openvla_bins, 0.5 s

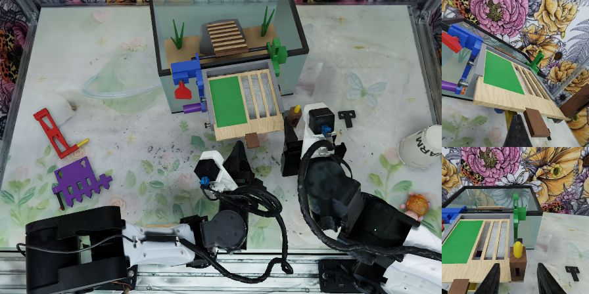R 144 -44 642, -14 -81 57, 99 -15 4, 41. L 37 2 695, 10 -94 32, 83 -9 -54, 0. Camera 844, -2 -34 -94

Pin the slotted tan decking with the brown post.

126 120 133 129 128 128 110 128 128 128 128 128 128 0
